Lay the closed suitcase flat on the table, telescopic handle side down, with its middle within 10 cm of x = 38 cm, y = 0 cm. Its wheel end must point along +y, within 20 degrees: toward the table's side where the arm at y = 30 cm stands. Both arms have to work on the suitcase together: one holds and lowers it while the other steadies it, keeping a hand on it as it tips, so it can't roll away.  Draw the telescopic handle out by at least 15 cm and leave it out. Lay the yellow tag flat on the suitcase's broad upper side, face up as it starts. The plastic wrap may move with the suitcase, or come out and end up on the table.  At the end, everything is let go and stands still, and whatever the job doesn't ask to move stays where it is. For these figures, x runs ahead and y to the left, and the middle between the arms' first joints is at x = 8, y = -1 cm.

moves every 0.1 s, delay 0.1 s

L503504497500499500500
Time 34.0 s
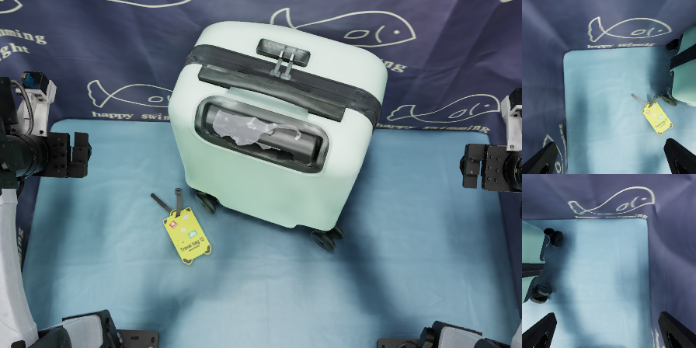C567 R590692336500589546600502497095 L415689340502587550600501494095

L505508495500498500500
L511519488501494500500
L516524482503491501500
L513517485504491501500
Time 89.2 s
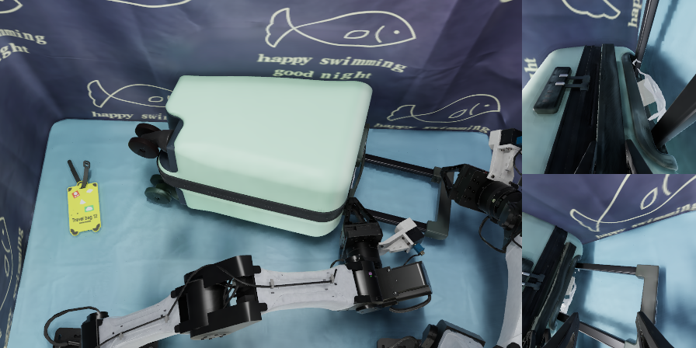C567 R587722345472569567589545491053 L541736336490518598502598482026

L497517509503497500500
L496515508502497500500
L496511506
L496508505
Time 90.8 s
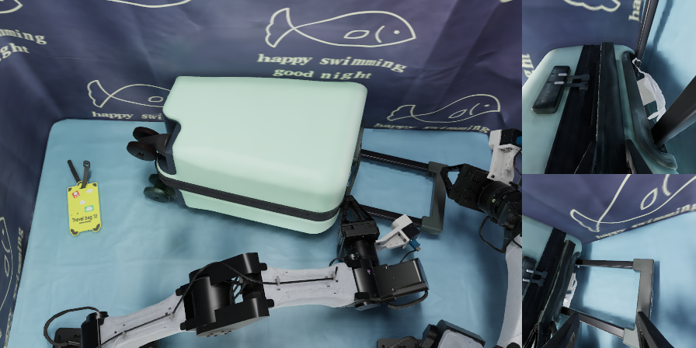C567 R587722345472568567589545491053 L540739339487514598502599486026

L503502499
L503502499
L502503495
L501504491498503499500
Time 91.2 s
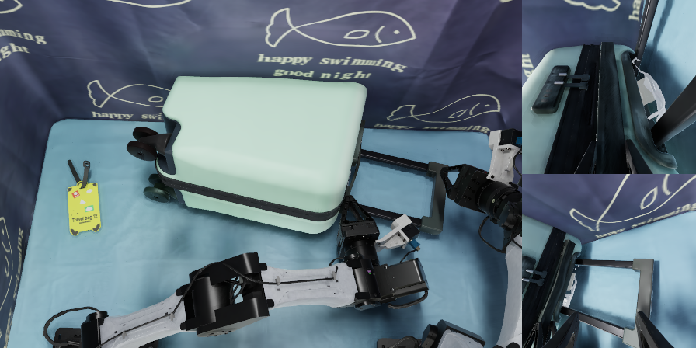C567 R586722345472569567589545491053 L540739339486514598502599486026

L499507483497504499500
L497510474496505500500
L496510467495506499500
L497511460493508498500
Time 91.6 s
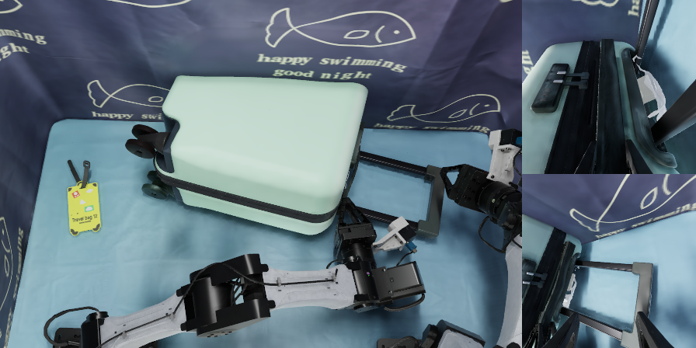C567 R586722345472569567589545491053 L538740338485512598501599488026

L502509463492508498500
L504510462491509497500
L507509460491510496500
L509510458490510496500
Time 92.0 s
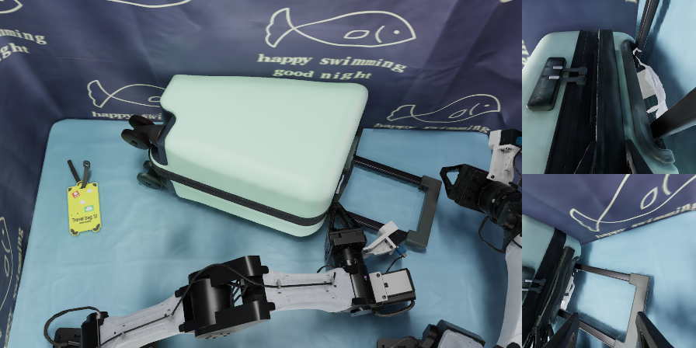C567 R586722345472569567589545491053 L533742336484511598499599489026

L511513460490510496500
L513516462490510496500
L514516463490510496500
L515519464489510496500
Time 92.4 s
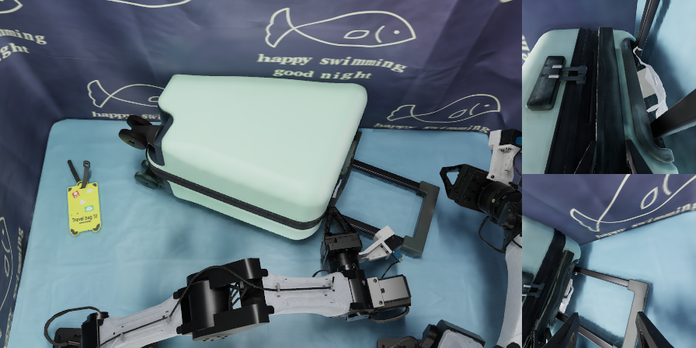C567 R586722345472569567589545491053 L532742334485510598499599490026

L515521465489510496500
L516522465489509496500
L516523465488509496500
L516524466488509496500
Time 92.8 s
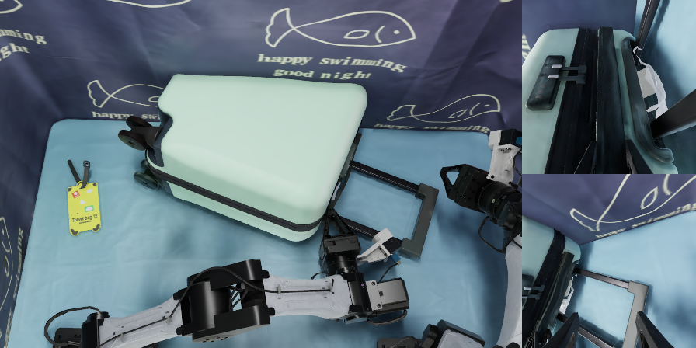C567 R586722345472569567589545491053 L531743333485509598499600491026

L517524467488509496500
L517524467488509496500
L517523467488509497500
L517523467488509497500
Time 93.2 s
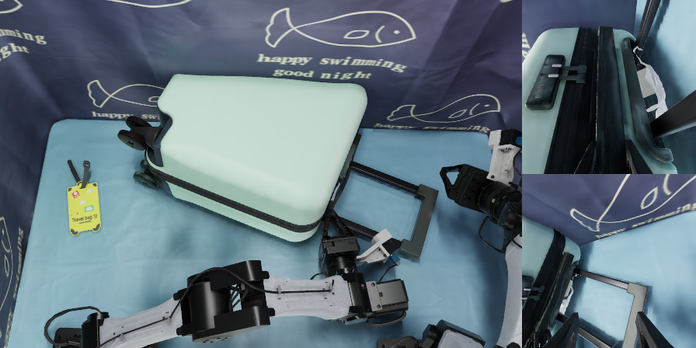C567 R586722345472568567589545491053 L531743333485509598500600491026

L517523467488509497500
L517523467488509497500
L517523469488509498500
L516522471489509498500
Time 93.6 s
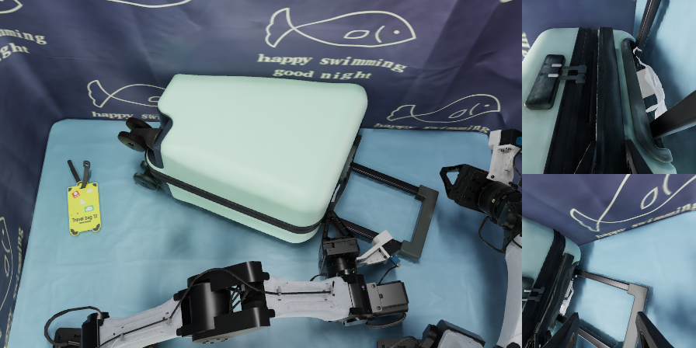C567 R586722345472569567589545491053 L531743332486510599501600490026

L513520476489507499500
L510519482489506501500
L506519488489504502500
L504518493489503502500
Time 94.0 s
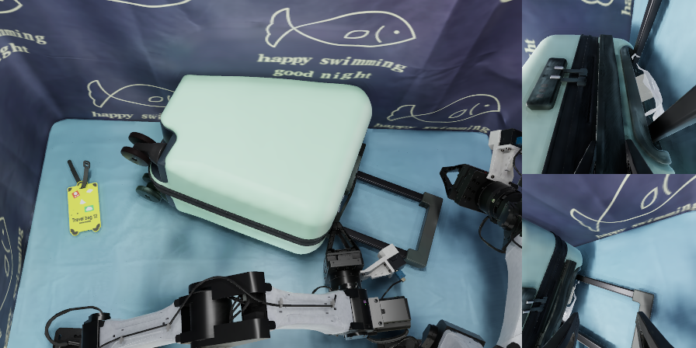C567 R586722345472568567589545491053 L534744326491510599504599491026

L502518495489502502500
L501518496489502502500
L501518496490502502500
L501518496490502502500
L501518497490502502500
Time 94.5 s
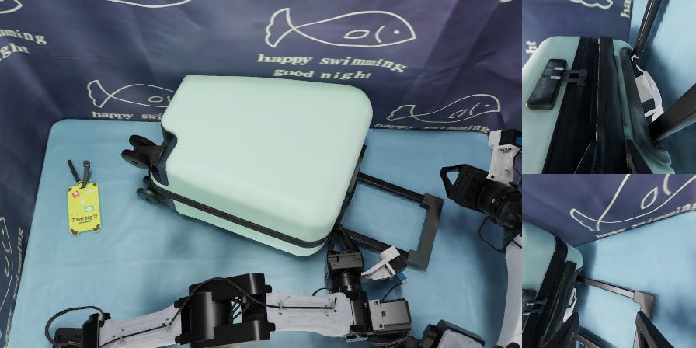C567 R586722345472568567589545491053 L535744326492510599504599490026

L501518497490502502500
L501518496490502502500
L501518496490502502500
L501518496490502502500
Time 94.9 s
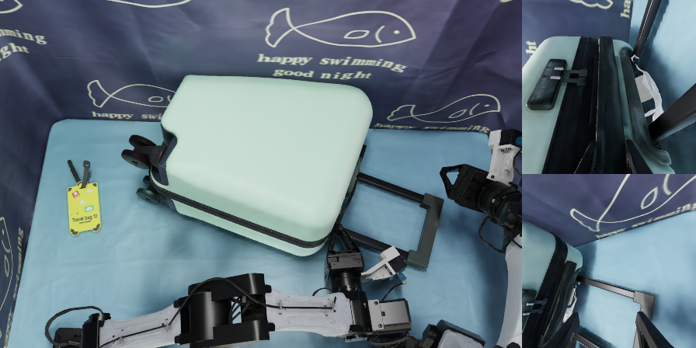C567 R586722345472568567589545491053 L535744326492510599504599490026

L501518497490502502500
L501515497490502502517
L501512496490502502517
L501508498491501501516
L497501505495499500505
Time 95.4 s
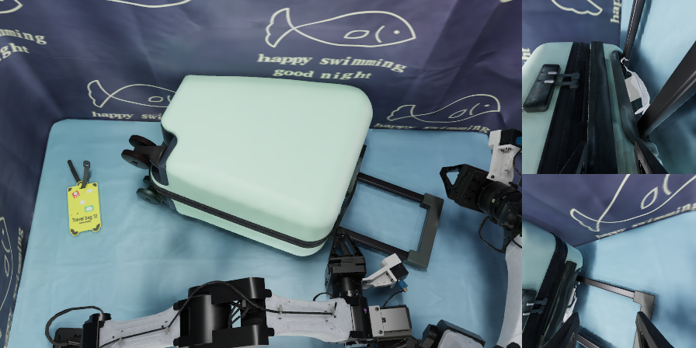C567 R586722345472568567589545491053 L536746322495517599501599483043

L494495508498499500500
L493488511502500499500
L493482505504505498500
L499474497506509494500
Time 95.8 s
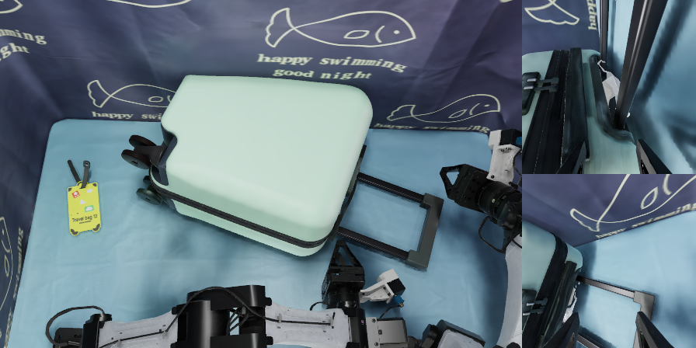C567 R586722345472568567589545491053 L535752318500525597492597475046

L504461492506513491500
L510453491506514488500
L507442493505514487500
L505434494505514487500
